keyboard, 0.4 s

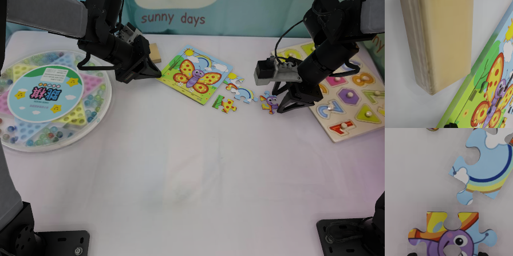R 223 518 385, -37 93 -3, -5 1 100, 50. L -74 516 461, 66 73 17, 71 -68 17, 0. Camera 533, 3 86 51, 100 -3 0

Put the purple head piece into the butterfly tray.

L> a1
